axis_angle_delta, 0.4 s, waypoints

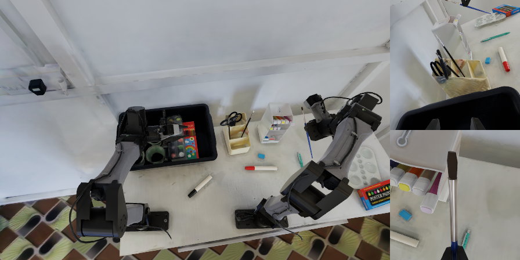R 288 -402 218, 47 12 -87, 32 -95 4, 5. L 287 57 214, 17 -96 -21, -92 -8 -39, 30. Camera -89 15 900, 49 0 -87, -2 -100 -2

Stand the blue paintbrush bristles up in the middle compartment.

right position: 2.2 12.0 5.1; rotation: 0.65 -0.74 0.18 28.9; gripper: 0.0
left position: 0.0 0.0 0.0; rotation: -0.33 0.91 -0.24 0.1; gripper: 2.9
